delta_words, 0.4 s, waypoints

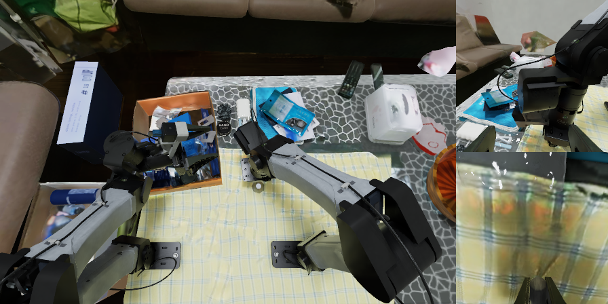R 91 677 185, 1 99 10, 100 -2 9, 15. L -42 480 206, 96 0 27, 27 -1 -96, 69. Camera 698, 0 93 36, 100 0 0

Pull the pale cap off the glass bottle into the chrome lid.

R left 5 up 71 away 2 tipaway 1 ccw 1 tipleft 2 close 15 L right 0 tipaway 0 close 1
